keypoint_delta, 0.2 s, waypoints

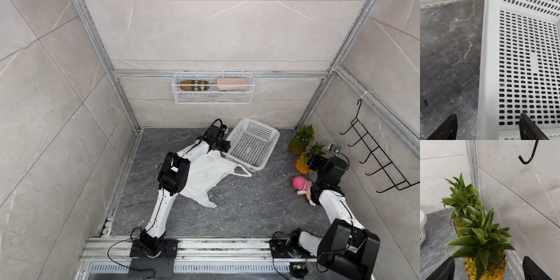R 545 677 470, 42 29 86, 90 0 -44, 69. L 94 809 643, 50 72 48, 84 -24 -49, 62. Camera 897, 0 76 65, 100 -1 0

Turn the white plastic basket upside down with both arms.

R496503493494512498502511494 L504493501497497507505494503
